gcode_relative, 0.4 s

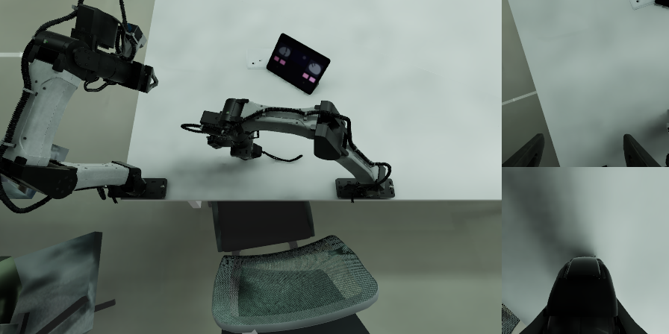R 124 20 67, 3 -12 -99, 100 -8 4, 43. L 254 309 285, 46 -16 -87, -34 -94 0, 76. Camera -205 2 856, 32 0 -95, 0 -100 0

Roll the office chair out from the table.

T1 G91 G1 X1.3 Y-0.7 Z2.8 A0.0 B0.0 C0.0 S0.0
T2 G91 G1 X0.0 Y0.0 Z0.0 A0.0 B0.0 C0.0 S75.4
